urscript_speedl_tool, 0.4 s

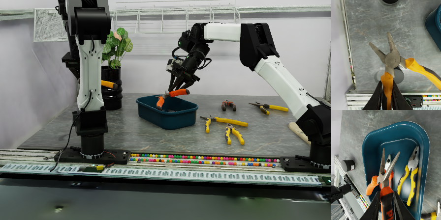R 32 282 1223, -55 83 -8, 73 53 43, 24. L -269 227 1117, 1 97 24, 100 1 -10, 18. Camera 394, 0 28 96, 100 0 0

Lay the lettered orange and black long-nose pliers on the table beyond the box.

speedl(in_tool([0.013, -0.025, -0.030, 0.04, 0.06, -0.04]), a=5) # right
rq_move(255) # right
speedl(in_tool([0.000, 0.000, 0.000, 0.00, 0.00, 0.00]), a=5) # left
rq_move(255) # left
